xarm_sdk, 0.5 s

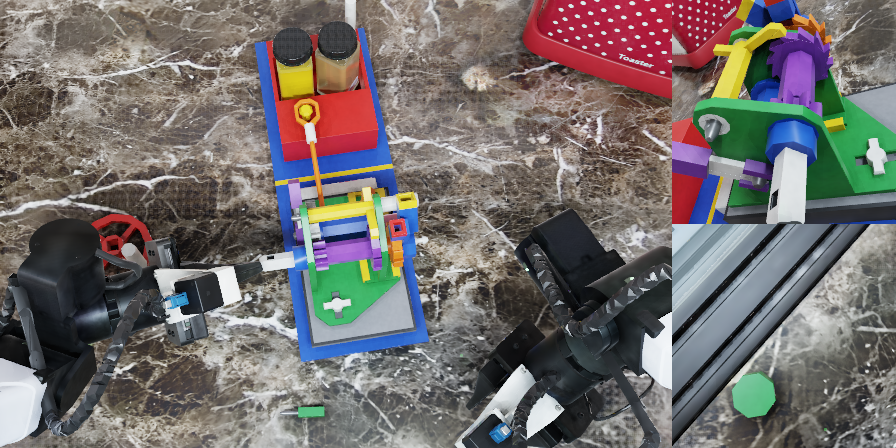R 93 -152 86, -31 43 -85, 76 65 6, 45. L 237 92 109, 35 -89 -29, -89 -22 -41, 0. Camera 1 -2 853, 36 1 -93, 0 -100 -1
right.set_servo_cartesian([92.8, -152.2, 85.7, 176.3, -32.1, 132.8])
right.set_gripper_position(401)
left.set_servo_cartesian([236.8, 92.4, 108.9, -125.4, -60.1, -126.9])
left.set_gripper_position(0)

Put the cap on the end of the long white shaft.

right.set_servo_cartesian([86.0, -165.8, 78.1, 179.5, -29.4, 133.2])
left.set_servo_cartesian([236.9, 92.6, 108.8, -125.4, -60.0, -126.9])
